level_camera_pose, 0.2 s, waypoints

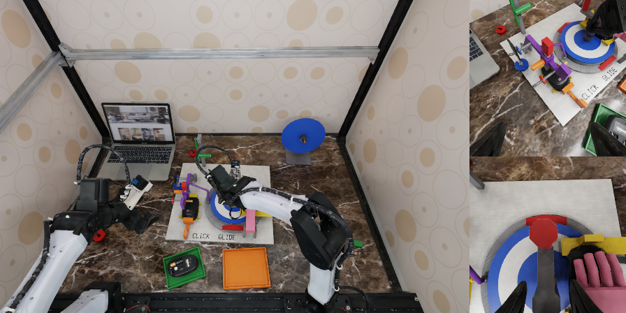R 1 782 487, 4 82 57, 100 0 -7, 47. L -273 705 385, 48 70 53, 75 -1 -67, 93. Camera 879, 0 76 65, 100 0 0
R500696372504582557600500493047 L432676346548570553575499433093

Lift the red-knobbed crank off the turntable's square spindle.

R500695372504582557600500493046 L432673346550567554573500432093
